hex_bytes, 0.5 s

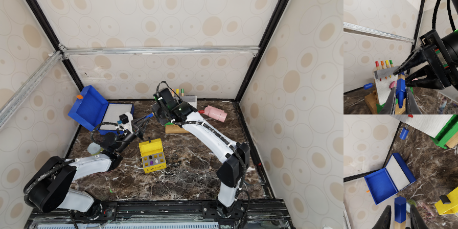R -74 594 506, -42 67 61, 42 74 -53, 28. L -121 594 464, 66 -26 70, 69 -15 -71, 13. Camera 897, 0 77 64, 100 0 0

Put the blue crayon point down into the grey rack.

7FF8068077F37F37FEFFF7FD7F98018057FB807FFF
